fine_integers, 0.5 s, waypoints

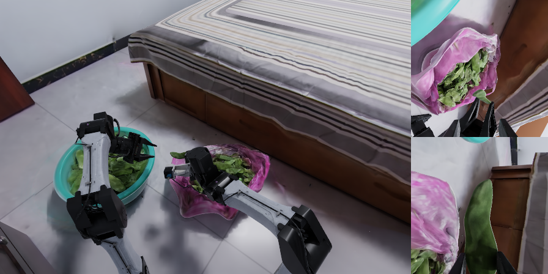R 393 88 237, 81 39 -44, 44 10 89, 30. L 393 225 269, 34 -69 -64, 74 -22 63, 38. Camera -88 12 890, 67 2 -75, 2 -100 0
39349,8785,23683,13160,18851,12573,3023,39250,22548,26905,19541,11477,-824,3820

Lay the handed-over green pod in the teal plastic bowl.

39183,10357,25255,11913,18718,13598,2758,39352,20917,26888,19728,10811,-711,3728
